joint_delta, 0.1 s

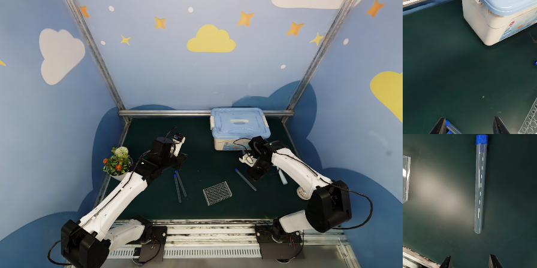R joints 19 84 65 -69 -3 -19, 234 -216 118, 1 7 -100, 61 -79 -5, 32. L joints -27 64 55 -31 4 0, 296 138 224, 64 -40 -66, -50 -86 4, 44. Camera -119 50 884, 64 -1 -77, -1 -100 0

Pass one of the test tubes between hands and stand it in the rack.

R498537438586533513499 L508496499489468504499
